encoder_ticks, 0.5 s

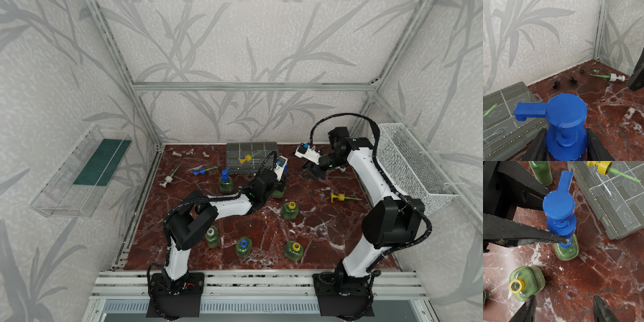R joints 3 101 96 -69 -34 -57, 372 -190 227, 21 58 -79, 91 -40 -5, 47. L joints -51 112 70 31 -15 -2, 398 -111 203, 80 -57 -20, -58 -81 0, 32. Camera -115 56 886, 64 1 -77, 1 -100 -1
2080,3193,3144,1261,1657,1400,47,1465,3320,2841,2398,1874,2025,32

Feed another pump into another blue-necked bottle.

2080,3193,3141,1261,1657,1400,46,1465,3331,2846,2391,1875,2024,0
